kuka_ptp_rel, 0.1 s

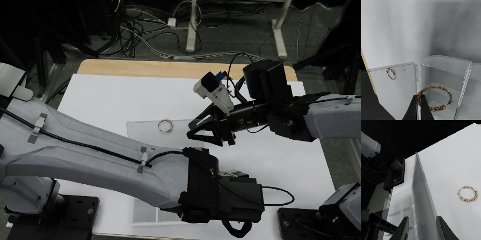R joints 38 82 31 12 -52 -3, 173 -7 132, -11 92 -39, 89 -9 -45, 37. L joints -90 106 70 -57 -33 -5, 92 -4 76, 55 4 -83, -83 -6 -55, 6. Camera -85 -3 579, 53 5 -84, 6 -100 -2

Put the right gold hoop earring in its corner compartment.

R: GRIP(36.6)
L: PTP_REL {A1 -0.04, A2 0.75, A3 0.00, A4 0.87, A5 -0.01, A6 0.08}
L: GRIP(0.0)
